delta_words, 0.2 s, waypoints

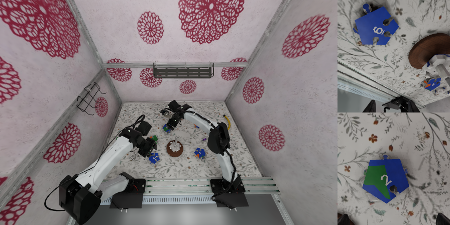R 19 694 461, -31 93 20, 48 -2 88, 93. L -94 648 220, 40 92 -4, 50 -19 84, 36. Camera 799, 0 77 64, 100 0 0

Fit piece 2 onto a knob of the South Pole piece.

R left 2 down 14 near 7 tipnear 3 ccw 1 open 1 L right 0 tipaway 0 open 1
